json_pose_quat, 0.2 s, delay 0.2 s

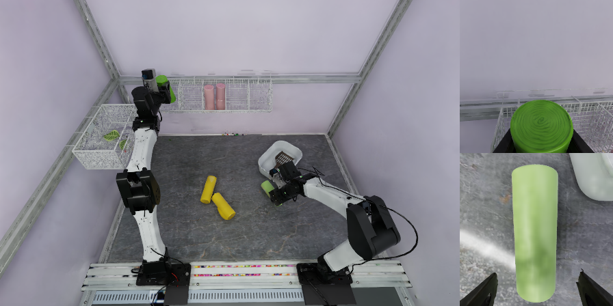R 306 -173 59, 28 15 -95, 47 -88 0, 75. L 648 340 428, 98 -13 12, -13 -99 5, 44. Camera -118 58 896, 63 -1 -78, -1 -100 0
{"right": {"position": [0.306, -0.173, 0.059], "rotation": [0.041, -0.957, -0.241, -0.155], "gripper": 0.075}, "left": {"position": [0.648, 0.340, 0.428], "rotation": [0.068, 0.663, -0.025, 0.746], "gripper": 0.044}}

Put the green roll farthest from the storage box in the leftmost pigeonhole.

{"right": {"position": [0.309, -0.169, 0.037], "rotation": [0.042, -0.955, -0.246, -0.161], "gripper": 0.076}, "left": {"position": [0.684, 0.333, 0.375], "rotation": [0.103, 0.689, -0.036, 0.717], "gripper": 0.000}}
